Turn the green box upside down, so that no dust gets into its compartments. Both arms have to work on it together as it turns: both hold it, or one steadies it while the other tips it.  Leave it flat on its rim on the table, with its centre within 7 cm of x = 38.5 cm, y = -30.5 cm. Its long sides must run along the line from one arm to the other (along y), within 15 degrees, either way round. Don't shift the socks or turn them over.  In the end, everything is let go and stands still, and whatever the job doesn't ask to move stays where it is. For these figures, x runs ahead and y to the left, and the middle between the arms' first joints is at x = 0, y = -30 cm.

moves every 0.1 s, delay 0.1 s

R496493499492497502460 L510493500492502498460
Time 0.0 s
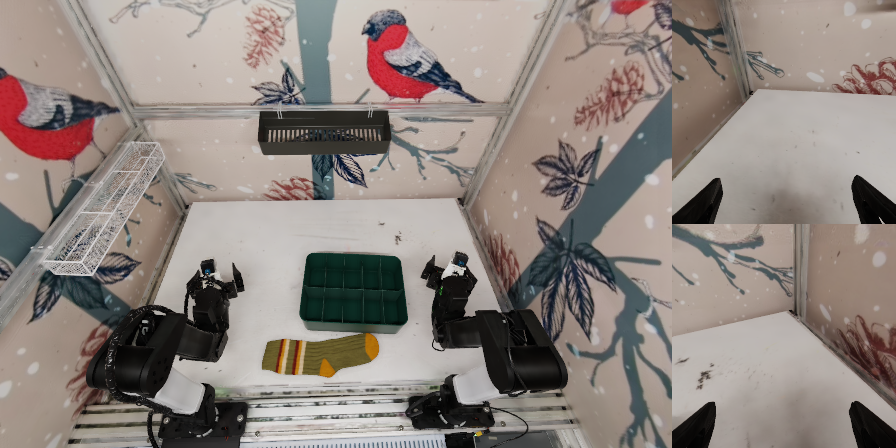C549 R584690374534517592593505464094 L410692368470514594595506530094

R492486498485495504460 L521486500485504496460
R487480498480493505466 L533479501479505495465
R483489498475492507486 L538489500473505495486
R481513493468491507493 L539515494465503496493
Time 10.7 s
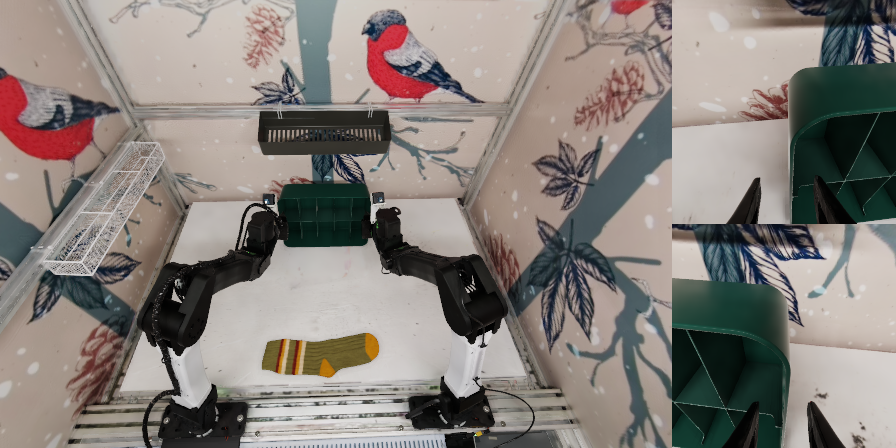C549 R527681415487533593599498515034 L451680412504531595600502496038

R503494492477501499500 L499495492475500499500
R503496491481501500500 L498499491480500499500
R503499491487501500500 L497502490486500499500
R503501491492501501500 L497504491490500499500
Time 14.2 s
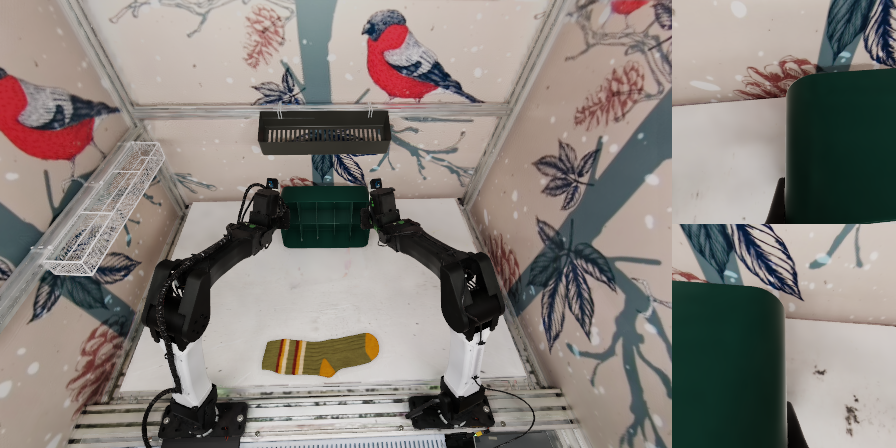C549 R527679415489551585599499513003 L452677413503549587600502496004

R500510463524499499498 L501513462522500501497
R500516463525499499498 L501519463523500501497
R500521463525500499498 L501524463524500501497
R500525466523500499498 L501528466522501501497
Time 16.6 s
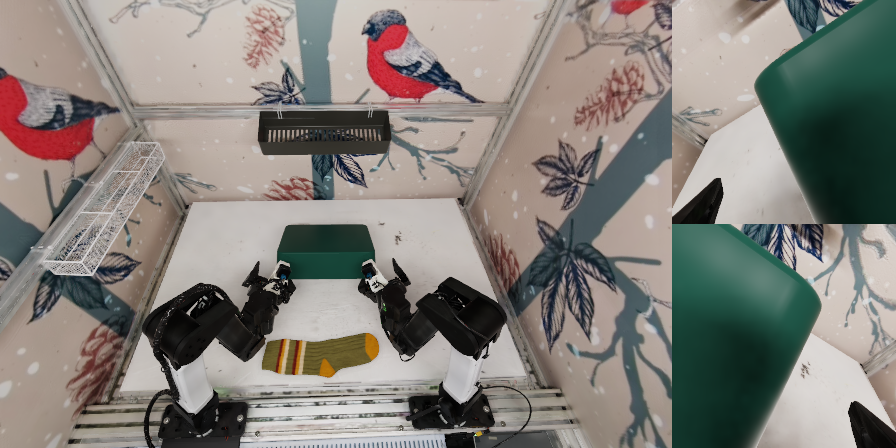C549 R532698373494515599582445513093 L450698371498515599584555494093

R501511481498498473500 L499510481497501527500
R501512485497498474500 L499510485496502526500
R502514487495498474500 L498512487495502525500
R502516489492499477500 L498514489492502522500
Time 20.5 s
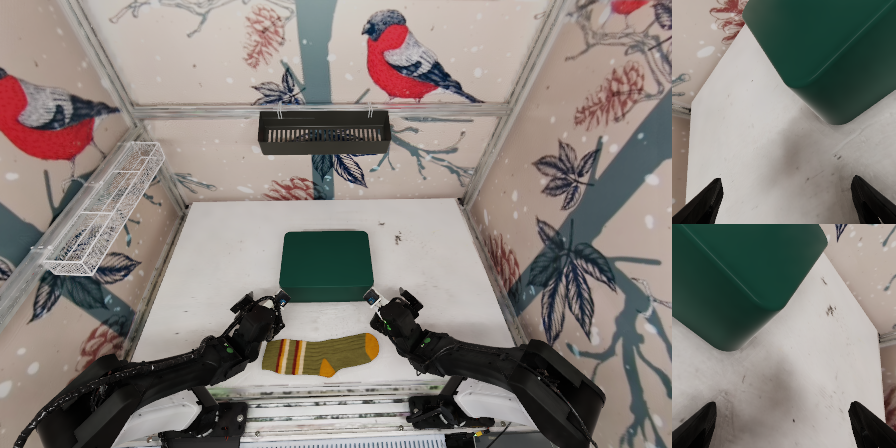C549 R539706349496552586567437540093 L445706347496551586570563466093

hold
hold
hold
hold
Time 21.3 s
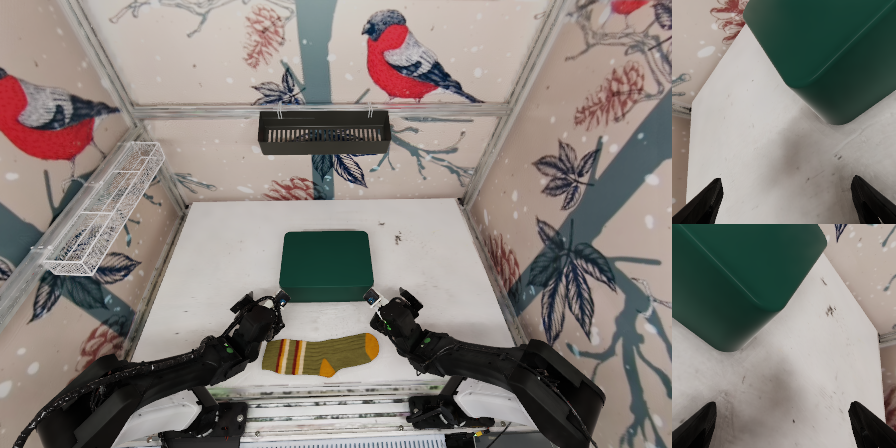C549 R539706350496551586567437540093 L445706347495551586570563466093

done
